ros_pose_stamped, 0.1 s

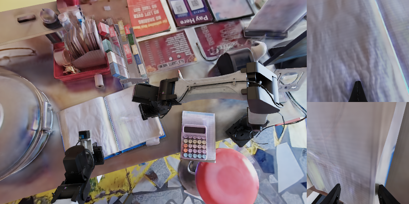R 299 -78 197, 9 28 -96, -32 -90 -29, 59. L 337 183 183, 52 -31 -79, -54 -84 -2, 0. Camera 154 4 910, 24 -18 -95, -62 -79 -1
right_pose: {position: {x: 0.2986, y: -0.0783, z: 0.1971}, orientation: {x: -0.975, y: 0.168, z: -0.019, w: 0.145}}
right_gripper: {position: 0.0594}
left_pose: {position: {x: 0.3371, y: 0.1831, z: 0.1831}, orientation: {x: 0.908, y: -0.268, z: 0.311, w: 0.082}}
left_gripper: {position: 0.0000}

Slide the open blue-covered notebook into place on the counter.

right_pose: {position: {x: 0.3012, y: -0.0661, z: 0.2264}, orientation: {x: -0.969, y: 0.158, z: -0.031, w: 0.188}}
right_gripper: {position: 0.0600}
left_pose: {position: {x: 0.3275, y: 0.1841, z: 0.1712}, orientation: {x: 0.913, y: -0.280, z: 0.284, w: 0.086}}
